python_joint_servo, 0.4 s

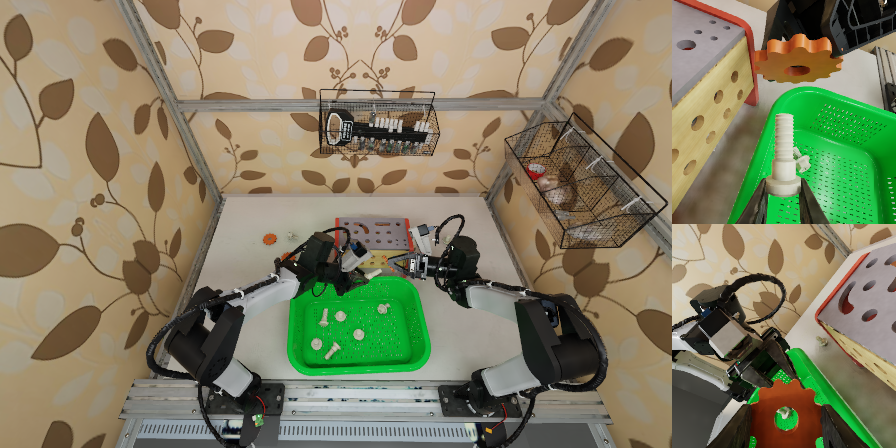R joints 11 88 36 42 -69 42, 306 -87 195, 17 98 -6, 60 -15 -79, 49. L joints -34 90 54 -4 39 14, 281 -10 145, 14 -84 -52, -94 -28 21, 23. Camera -112 57 875, 63 2 -77, 1 -100 -1
right.servo_j([0.189, 1.540, 0.621, 0.739, -1.200, 0.730])
right.gripper.move(0.049)
left.servo_j([-0.595, 1.572, 0.934, -0.071, 0.677, 0.248])
left.gripper.move(0.023)

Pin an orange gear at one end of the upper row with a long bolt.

right.servo_j([0.198, 1.534, 0.624, 0.784, -1.164, 0.735])
right.gripper.move(0.006)
left.servo_j([-0.589, 1.539, 0.925, 0.006, 0.702, 0.223])
left.gripper.move(0.001)
